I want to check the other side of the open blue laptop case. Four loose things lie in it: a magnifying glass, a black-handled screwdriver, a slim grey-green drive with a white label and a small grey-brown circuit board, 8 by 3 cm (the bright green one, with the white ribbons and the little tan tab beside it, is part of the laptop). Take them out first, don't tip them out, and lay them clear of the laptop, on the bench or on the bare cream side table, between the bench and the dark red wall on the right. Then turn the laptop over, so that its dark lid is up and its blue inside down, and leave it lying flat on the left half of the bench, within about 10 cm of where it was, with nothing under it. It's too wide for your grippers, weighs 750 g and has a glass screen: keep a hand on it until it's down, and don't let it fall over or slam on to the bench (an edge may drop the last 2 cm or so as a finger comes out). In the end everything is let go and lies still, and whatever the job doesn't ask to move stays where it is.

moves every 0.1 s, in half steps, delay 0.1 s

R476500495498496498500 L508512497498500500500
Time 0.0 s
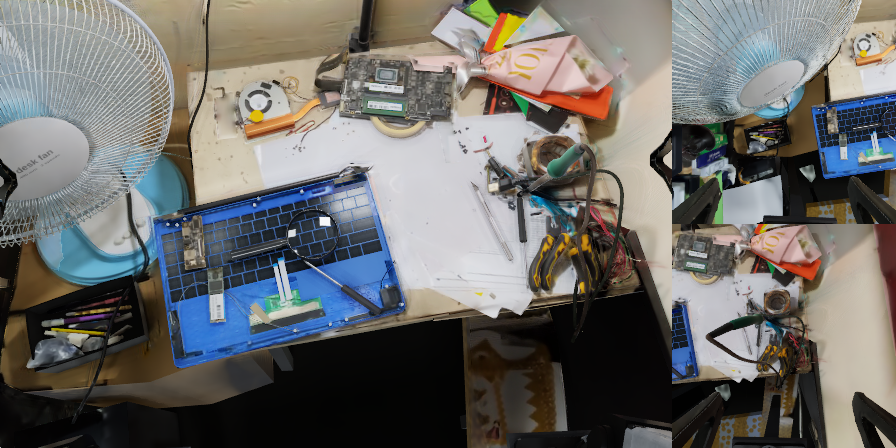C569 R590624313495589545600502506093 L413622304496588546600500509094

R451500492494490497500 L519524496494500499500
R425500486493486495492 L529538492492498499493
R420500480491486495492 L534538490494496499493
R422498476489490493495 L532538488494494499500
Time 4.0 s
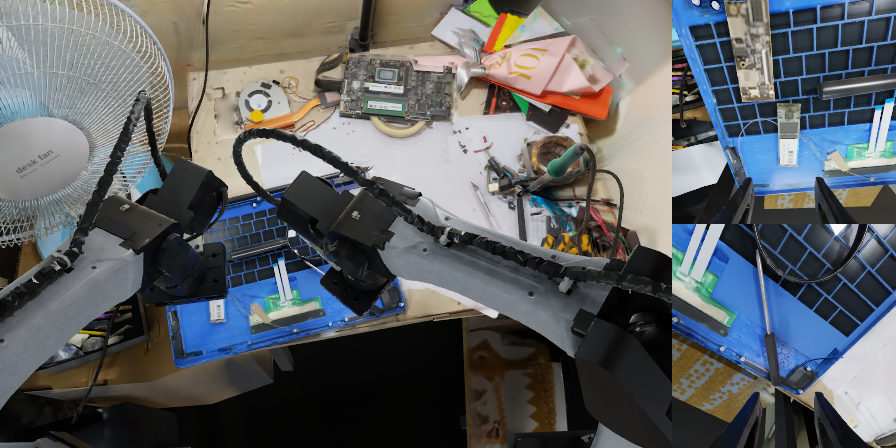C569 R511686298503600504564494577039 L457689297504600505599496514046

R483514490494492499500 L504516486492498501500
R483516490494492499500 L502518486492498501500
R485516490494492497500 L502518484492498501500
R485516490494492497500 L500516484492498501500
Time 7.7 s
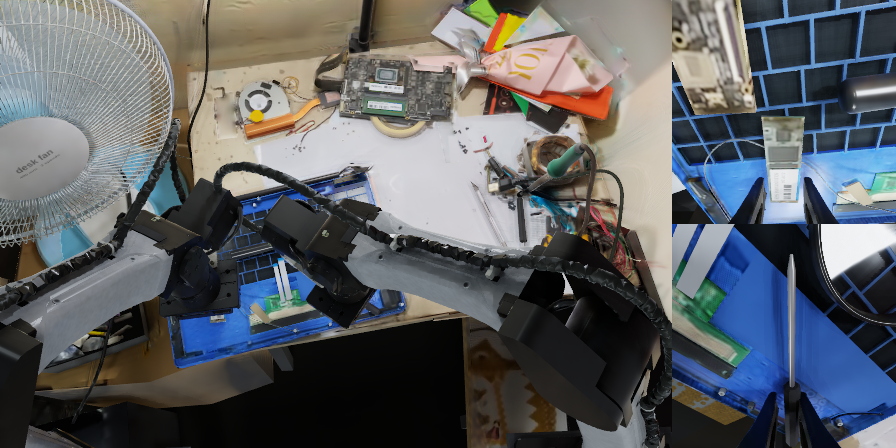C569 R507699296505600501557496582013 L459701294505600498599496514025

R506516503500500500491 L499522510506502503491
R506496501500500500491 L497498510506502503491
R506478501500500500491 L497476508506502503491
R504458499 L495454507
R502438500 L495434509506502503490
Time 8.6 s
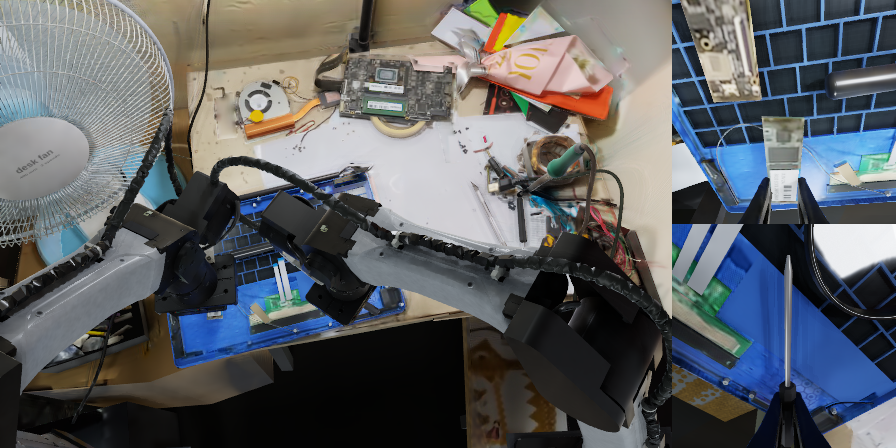C569 R507696296507600500557496582009 L458697294504600498599496513021

R498460504 L500472514508502501490
R498460504 L502472516508502499490
R498464504 L502476516508500499490
R498476504 L503482510506500499490
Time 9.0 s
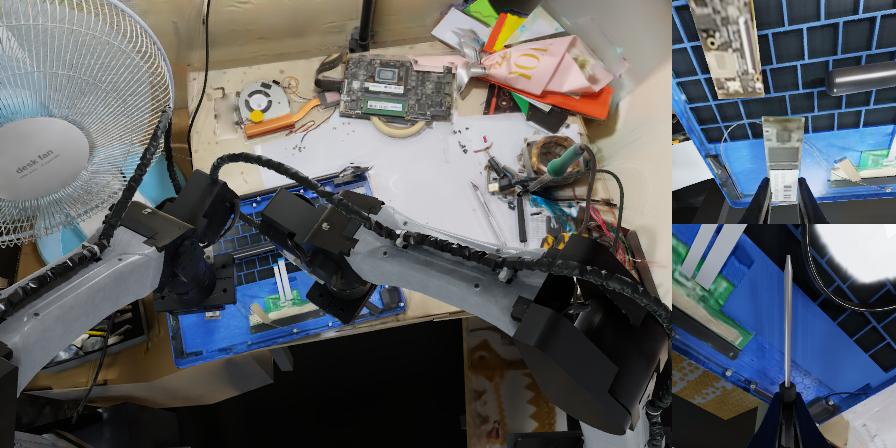C569 R507692296505600501557496582009 L459694295504600499599496513021

R500490502 L501492504
hold
R502506498
R500506498
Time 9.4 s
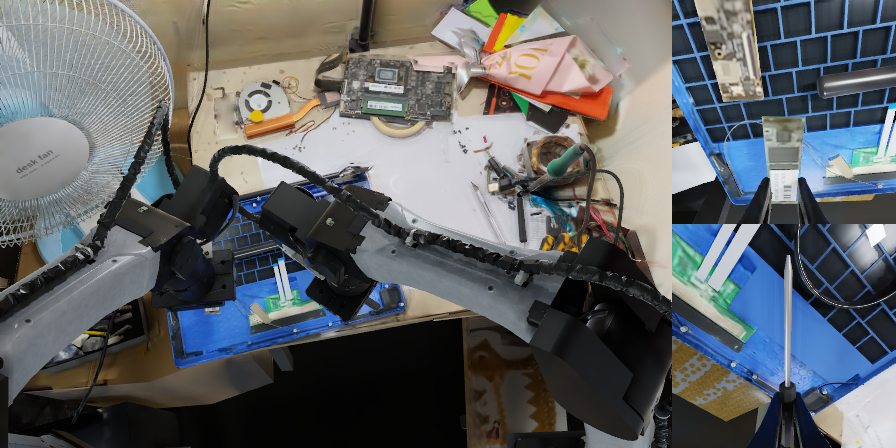C569 R507691297504600502557496582009 L458693295504600500599496513021

R500506500
R500504500
R500504498
R500504498
R500504500
R500504500
R500504500
R526504503498498500491 L513498524502510500490
R552502507498496500491 L528496546506520501490
R577498510498492500491 L540498566506528503490
R583486517499488504491 L544508568503534504490
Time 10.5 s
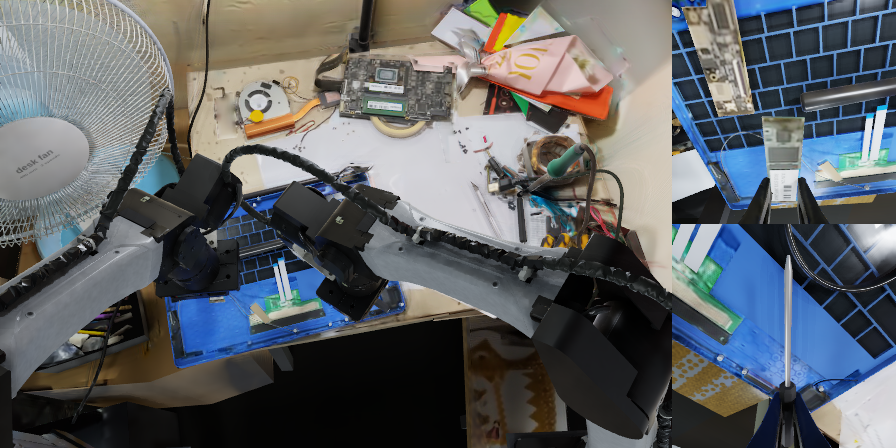C569 R514693297507600499557497582009 L462691302505600504600495507021

R574482517501486508491 L540512564503536506490
R572486517501484508491 L541510562503536506490
R575490514501482506491 L541508562503538506490
R575492512501482506491 L541510562503538506490
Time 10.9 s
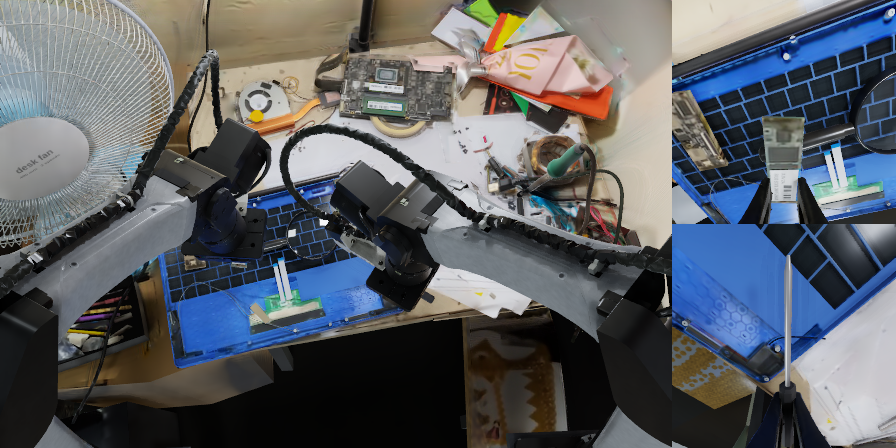C569 R527691300505600498554498584009 L469691313505600508600496492021

R575492512501480506491 L541512562501538506490
R577492514499480506491 L541514562501540508490
R575492514499480506491 L541516560501540508490
R577498512499480506491 L541516558501540508490
